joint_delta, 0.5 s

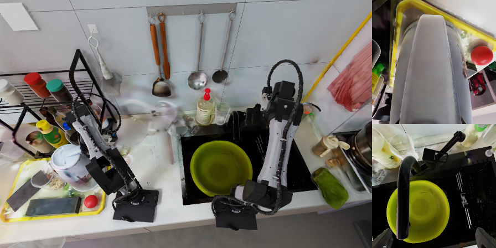R joints -14 76 99 -84 -6 -11, 271 -279 328, 49 -1 -87, -3 -100 0, 93. L joints 42 79 75 -83 -23 100, 128 433 209, -22 33 -92, -84 -54 0, 33. Camera -194 -8 957, 56 3 -83, 7 -100 1

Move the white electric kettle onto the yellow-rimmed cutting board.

L497500484513500497467
